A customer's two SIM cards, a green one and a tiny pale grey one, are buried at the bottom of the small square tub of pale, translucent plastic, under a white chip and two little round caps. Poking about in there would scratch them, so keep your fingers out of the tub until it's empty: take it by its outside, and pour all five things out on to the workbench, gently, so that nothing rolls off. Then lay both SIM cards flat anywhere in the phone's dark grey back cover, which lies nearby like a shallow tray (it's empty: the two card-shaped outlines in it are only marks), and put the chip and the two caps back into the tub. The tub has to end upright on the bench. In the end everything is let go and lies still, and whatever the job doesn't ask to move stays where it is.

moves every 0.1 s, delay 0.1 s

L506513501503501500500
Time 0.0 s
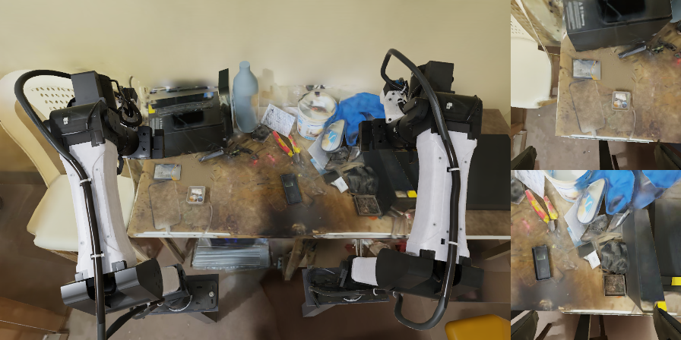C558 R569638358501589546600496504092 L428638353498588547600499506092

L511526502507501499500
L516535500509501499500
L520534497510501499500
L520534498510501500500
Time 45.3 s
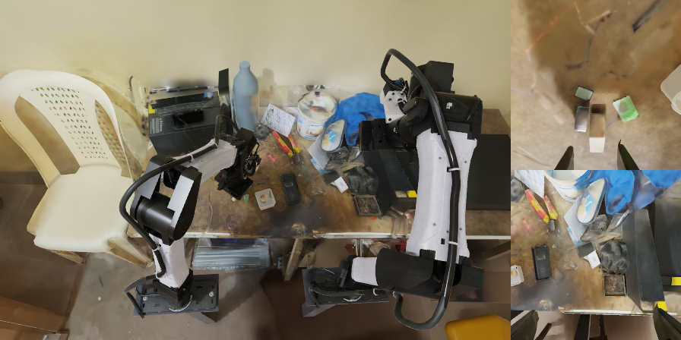C558 R570638358501589546600496504092 L480708356499600496581498441032

L500502501
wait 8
L501499502
L501499502
L501499502
L501498502
L501498502
L501498501
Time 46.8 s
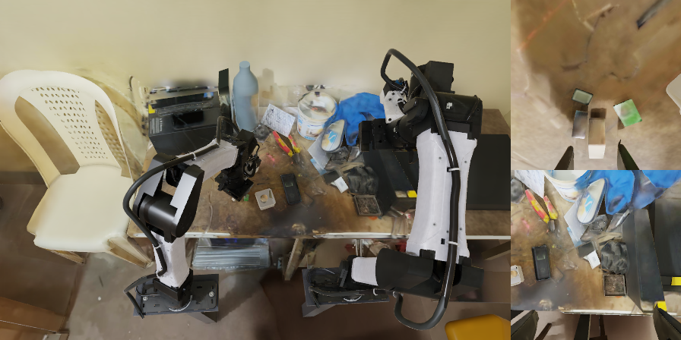C558 R570638358501589546600496504092 L480709356499600495581498441032

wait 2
L501499501500500500495
L501499501500500500495
L500499500500500500494
L500500499500500500494
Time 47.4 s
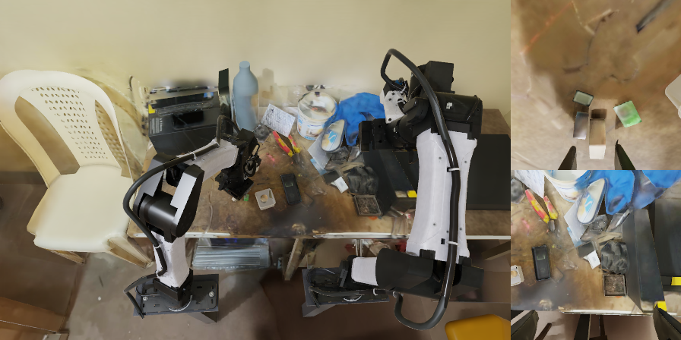C558 R570638358501589546600496504092 L480709356499600496581498441026

L500500499500500500494
L500500499500500500494
L500500499500500500494
L500500499500500500494
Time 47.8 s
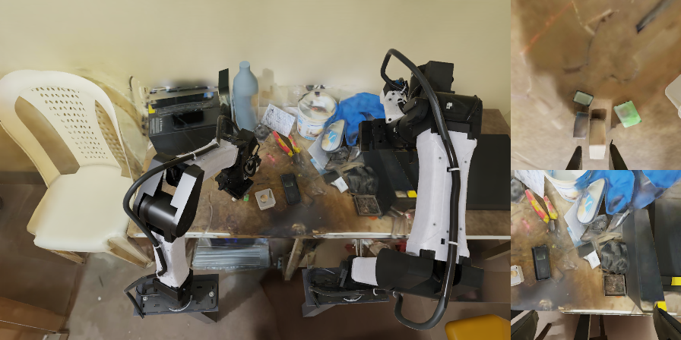C558 R570638358501589546600496504092 L480709356499600496581498441017

L500500499500500500494
L500500499500500500495
L500500499500500500495
L500500499500500500495
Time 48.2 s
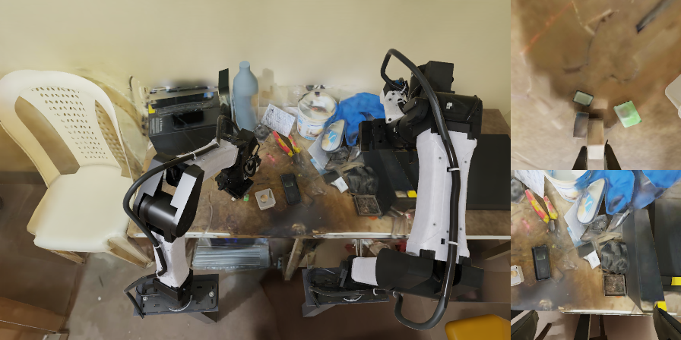C558 R570638358501589546600496504092 L480709356499600496581498441011

L500500499500500500495
L500500499500500500507
L501487502
L503474506
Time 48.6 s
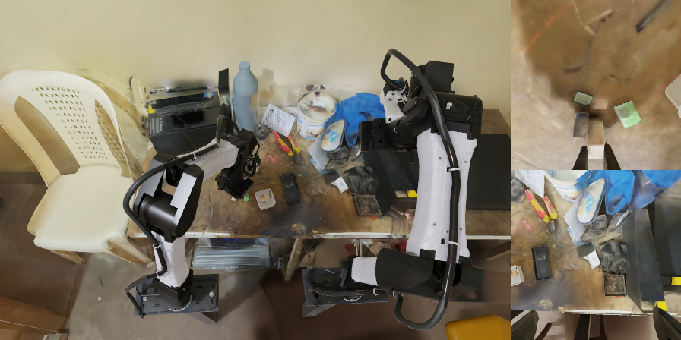C558 R570638358501589546600496504092 L480709356499600495581498441011

L507454506501506499500
L512443506503511498500
L522452500503518498500
L534463496505523497500
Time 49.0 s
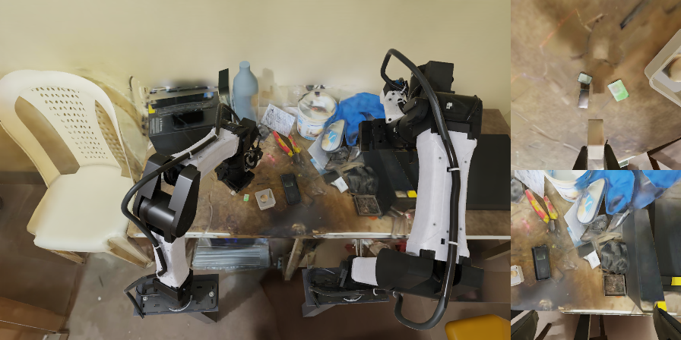C558 R570638358501589546600496504092 L482696357497600493576498436011

L540476491504525498500
L540483488502525498500
L539489489502525499500
L536497489501524499500
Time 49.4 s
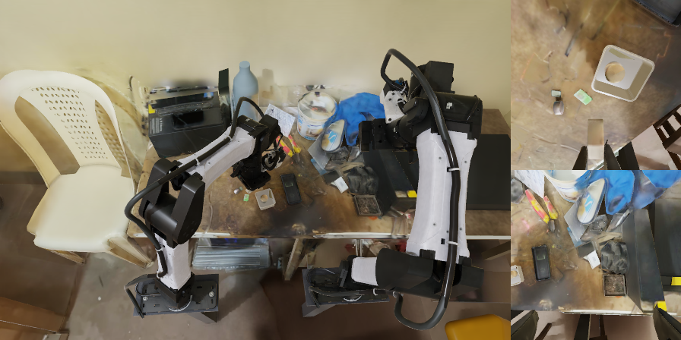C558 R570638358501589546600496504092 L497690354499600498557499418011

L524502491499517501500
L514511494498513501500
L508515498499510501500
L506518498499510501500
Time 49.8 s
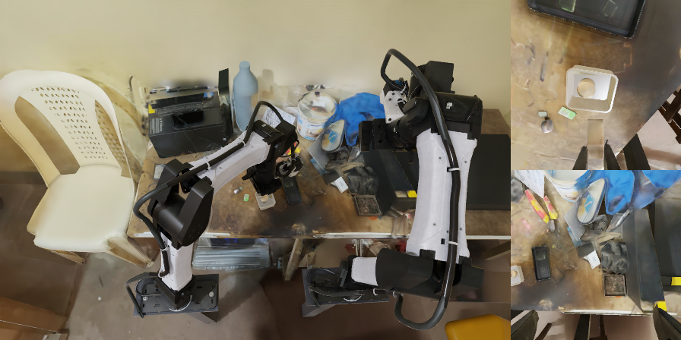C558 R570638358501589546600496504092 L503692352499600499544499410011

L503518495498508502500
L500519494497506502500
L499517494498505502500
L499516494498505502500
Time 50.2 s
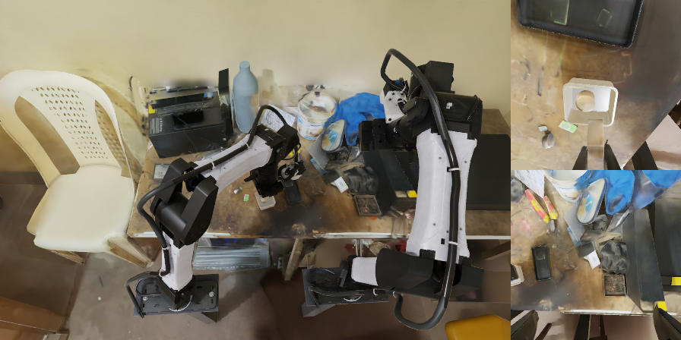C558 R570638358501589546600496504092 L505695352499600499539499408011

L499515494498504502500
L499515495498504502500
L498516495497504502500
L498514494497504502500
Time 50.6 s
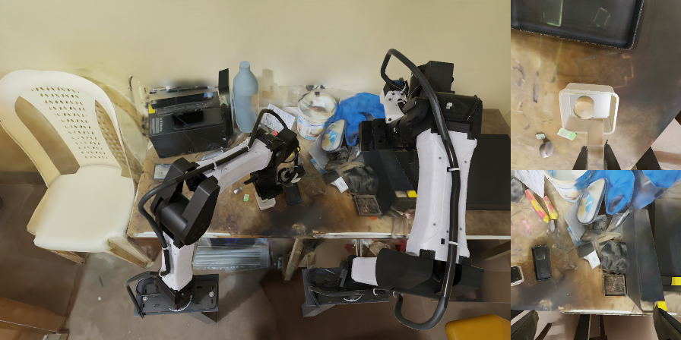C558 R570638358501589546600496504092 L505698352500600499536500407011

L498511494497503502500
L499508495498502502500
L499507496498502502500
L499507495498502502500
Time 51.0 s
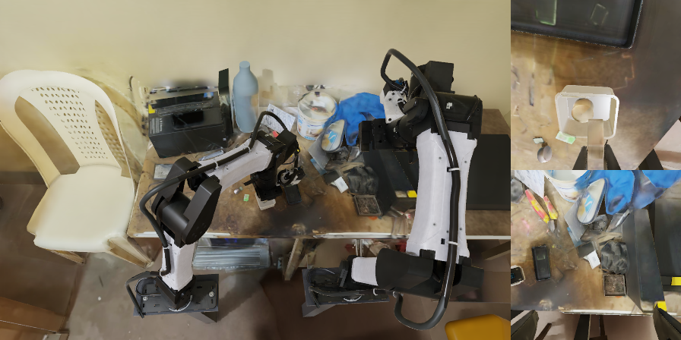C558 R570638358501589546600496504092 L505700352499600499535499406011

L499507495498502502500
L499507495498502502500
L499507495498502502500
L499507495498501502500
L499506496
L499503498
hold
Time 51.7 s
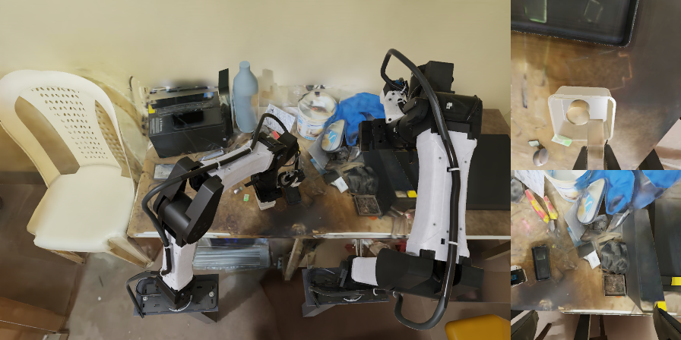C558 R570638358501589546600496504092 L505701351498600498534499406011

hold
L499502499
L499502499
hold
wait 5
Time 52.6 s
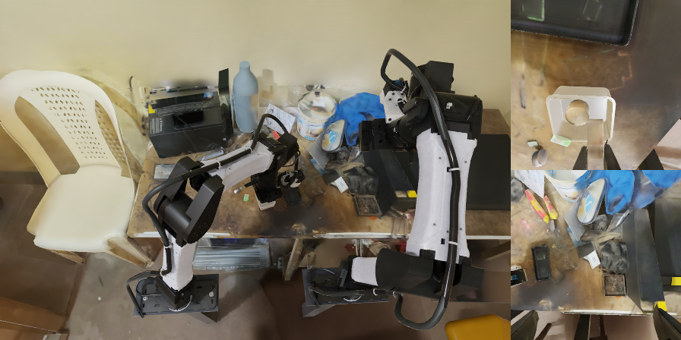C558 R570638358501589546600496504092 L504701350498600497534498406011

hold
L501502499
L503505498499501500500
L503505498
L503506499499501501500
L502507499
L502505500499500501500
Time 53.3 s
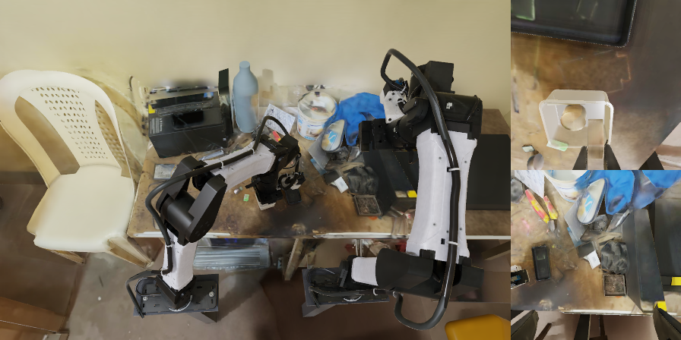C558 R570638358501589546600496504092 L505704350497600496534497406011

L501505500
L501506501499500501500
L501504501
L501505502
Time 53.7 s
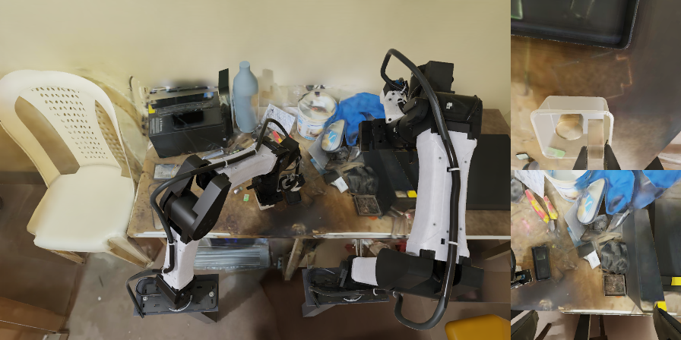C558 R570638358501589546600496504092 L505706349495600494533496406011

L502505504
L501505503
L500503501
hold
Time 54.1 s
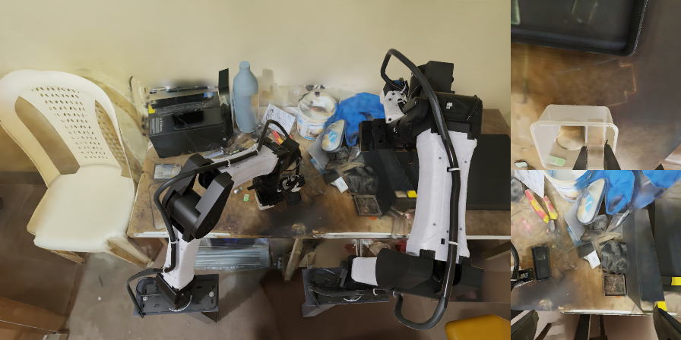C558 R570638358501589546600496504092 L505708350495600495533496406011

hold
hold
L500500501499500500514
L500500501499500500505
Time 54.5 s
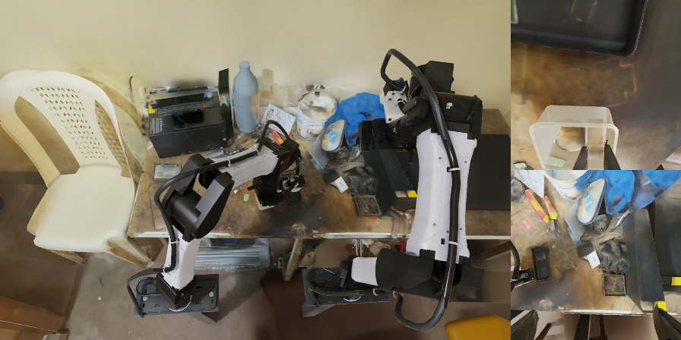C558 R570638358501589546600496504092 L505708350495600494533496406017

hold
L501498502
L501497502
L502497502
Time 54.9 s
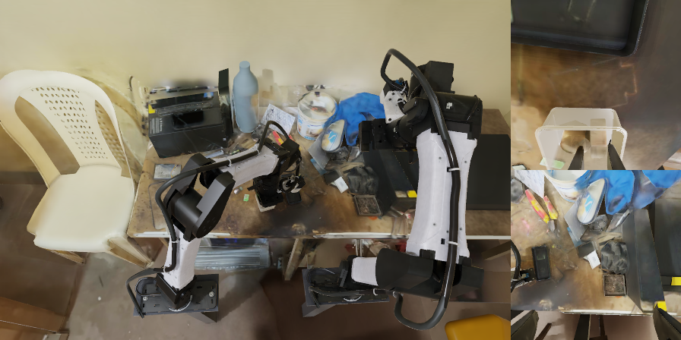C558 R570638358501589546600496504092 L505709350495600494533496406017

L502497503
L502497503
L502497503
L502497503
L502496502
L502497502
L502497502
L502497502
L502497502
L502497502
L502497502
L502498501
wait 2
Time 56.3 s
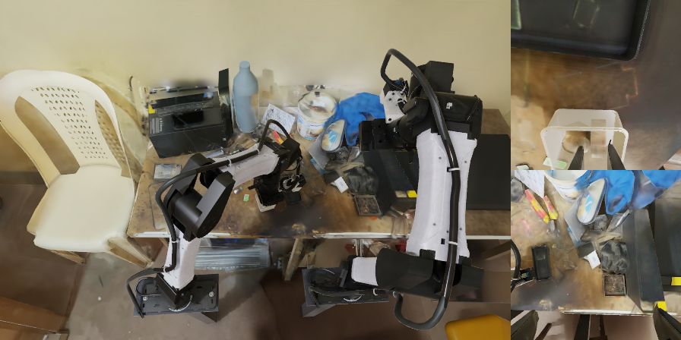C558 R570638358501589546600496504092 L506708351495600495533496406017

hold
L502486502
L504474505
L498459510502494499500
L489451512502487499500
L474465515503482499507
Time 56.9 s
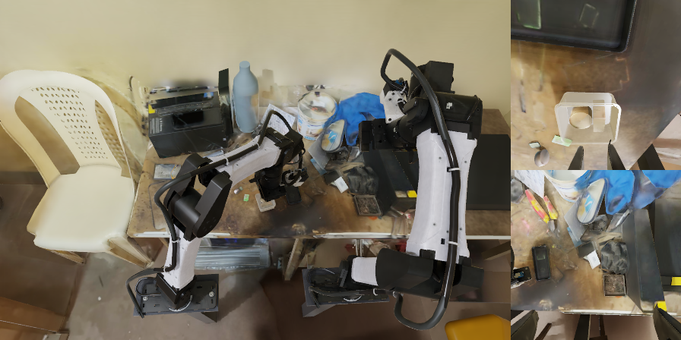C558 R570638358501589546600496504092 L505698351492599491535494407017

L466478521505479498507
L462488519505480498500
L459494515504481499506
L458498513503481500506
